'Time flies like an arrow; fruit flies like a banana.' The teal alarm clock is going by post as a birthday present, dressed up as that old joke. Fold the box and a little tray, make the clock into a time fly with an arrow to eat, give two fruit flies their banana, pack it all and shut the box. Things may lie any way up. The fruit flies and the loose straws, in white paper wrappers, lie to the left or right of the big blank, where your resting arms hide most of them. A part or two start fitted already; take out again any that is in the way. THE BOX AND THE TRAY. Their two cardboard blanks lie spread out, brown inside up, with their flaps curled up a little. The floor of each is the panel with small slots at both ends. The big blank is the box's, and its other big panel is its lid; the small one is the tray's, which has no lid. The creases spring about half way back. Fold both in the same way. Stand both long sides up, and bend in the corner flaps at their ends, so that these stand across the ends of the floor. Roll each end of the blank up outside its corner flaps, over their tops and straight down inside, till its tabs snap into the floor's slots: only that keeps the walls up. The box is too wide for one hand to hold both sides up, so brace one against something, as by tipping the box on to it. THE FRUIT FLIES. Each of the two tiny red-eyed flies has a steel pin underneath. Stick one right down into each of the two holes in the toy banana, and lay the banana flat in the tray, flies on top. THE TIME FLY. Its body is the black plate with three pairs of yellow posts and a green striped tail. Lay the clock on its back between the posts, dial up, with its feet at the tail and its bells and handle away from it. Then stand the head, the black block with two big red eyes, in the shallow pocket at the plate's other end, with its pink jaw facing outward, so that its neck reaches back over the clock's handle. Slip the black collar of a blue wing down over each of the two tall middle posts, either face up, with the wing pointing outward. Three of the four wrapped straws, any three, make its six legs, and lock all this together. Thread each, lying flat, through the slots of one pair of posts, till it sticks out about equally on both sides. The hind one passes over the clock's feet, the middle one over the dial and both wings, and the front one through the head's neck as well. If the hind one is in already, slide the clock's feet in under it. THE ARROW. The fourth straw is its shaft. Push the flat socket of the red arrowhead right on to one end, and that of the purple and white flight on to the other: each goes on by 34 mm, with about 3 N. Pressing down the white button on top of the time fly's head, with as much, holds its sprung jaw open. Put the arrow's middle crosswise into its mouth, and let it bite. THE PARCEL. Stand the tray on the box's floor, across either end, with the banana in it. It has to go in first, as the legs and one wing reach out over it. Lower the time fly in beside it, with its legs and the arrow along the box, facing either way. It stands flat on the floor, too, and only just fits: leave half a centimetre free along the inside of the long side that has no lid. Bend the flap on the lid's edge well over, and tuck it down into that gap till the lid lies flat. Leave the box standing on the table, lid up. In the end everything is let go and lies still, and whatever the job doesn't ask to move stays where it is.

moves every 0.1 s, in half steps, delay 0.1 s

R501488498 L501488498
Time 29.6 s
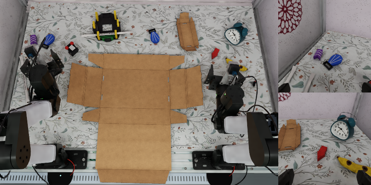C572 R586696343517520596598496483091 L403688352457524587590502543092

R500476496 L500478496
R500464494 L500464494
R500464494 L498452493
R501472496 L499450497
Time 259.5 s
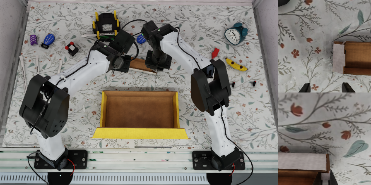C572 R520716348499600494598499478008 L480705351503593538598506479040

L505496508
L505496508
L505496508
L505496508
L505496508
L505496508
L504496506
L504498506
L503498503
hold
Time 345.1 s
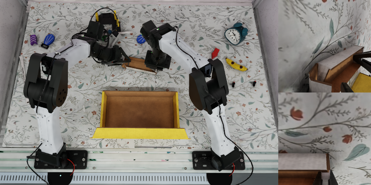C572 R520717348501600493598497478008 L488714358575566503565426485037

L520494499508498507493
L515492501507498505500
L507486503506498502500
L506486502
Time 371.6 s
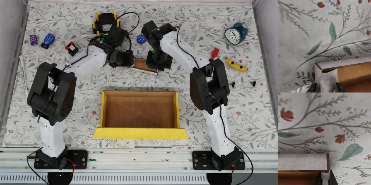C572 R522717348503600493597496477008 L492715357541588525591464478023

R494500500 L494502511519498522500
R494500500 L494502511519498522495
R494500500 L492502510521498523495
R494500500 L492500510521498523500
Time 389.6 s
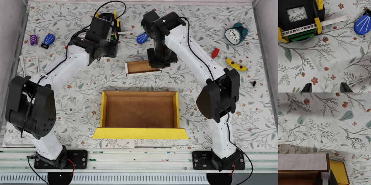C572 R522693339502600493599499516008 L471697366518583552597493478036

R500470477508442501500 L505520482493506502500
R503472475508442501500 L505520482493506502500
R505470476510442502500 L505520482493506502500
R502470477511442504500 L505520482493506502500
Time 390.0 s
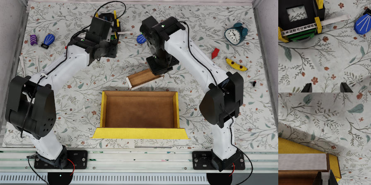C572 R522692333505600491592499539008 L471697366518583552597493477036

R501470481512442507500 L505520482493506502500
R499472485514442508500 L504518484493506502500
R499474485514442508500 L505514487495504502500
R497476484514442508500 L505508493
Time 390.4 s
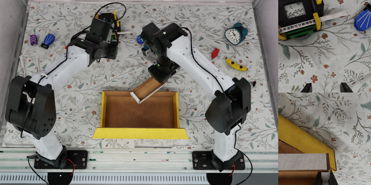C572 R524690327507599491578500563008 L471698365519584551597493476036

R497476484514442508500 L504508495
R497476484514440509500 L501508496
R499478485512440509500 L501506496
R499478485512442509500 L501508496
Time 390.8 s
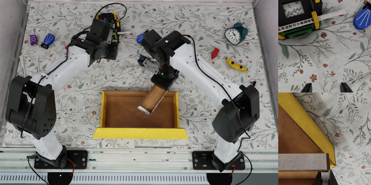C572 R526689320508599493555501584008 L472698364519584550597493475036

R497480484512442507500 L501506496
R498480482512442507500 L501506496
R499486480512442507500 L501506496
R501494481512442509500 L501506496
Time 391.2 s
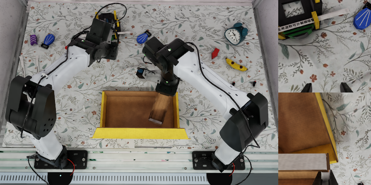C572 R528688315508600495533502594008 L472698364519584550597493475036

R497506492510454508500 L501506496
R490512503510466508500 L501506498
R486516514512476509500 L501506498
R485514516512484509500 L501506498
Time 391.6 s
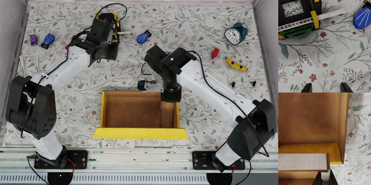C572 R530691310509599496509503600008 L472698364519585550597493475036

R485508516512488509500 L500506500
R484502515514490509500 L500506500
R484502513514490509500 L500504500
R485502511512490509500 L500504500
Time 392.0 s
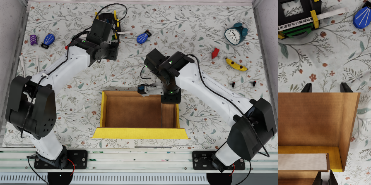C572 R530695310510599497504503600008 L472699364519585550597493475036

R484498515512492509500 L500504500
R485492516512494509500 L500504500
R485488516512496509500 L500504500
R486488514510498508500 L500504500
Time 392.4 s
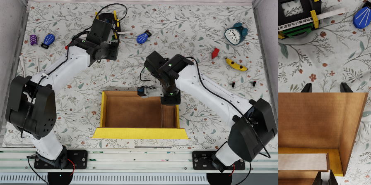C572 R530697310509600498501502600008 L472699364519585550597493475036

R486486514510498508500 L500504500
R488486515511498506500 L498504499
R489486513511498506500 L498504499
R489486513511498506500 L498504499
R487486512510498508500
R487486512508498507500
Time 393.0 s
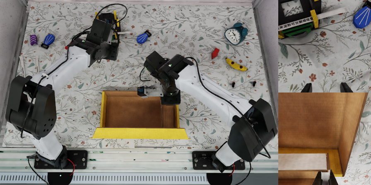C572 R530697310509600499501501600008 L472699364519585549597493475036

R487486512508498507500
R487486512508498507500
R487486512508498507500
R487486512508498507500
R488496510508500507500
R489508507508502507500
R492526503506504507500
R496542499503504503500
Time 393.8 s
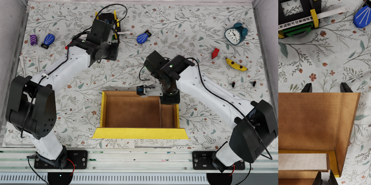C572 R529697311506600502500498600008 L472699364519585549597493475036

R496550500501504503500
R492554503503504503500
R493556506503504503500
R493556506
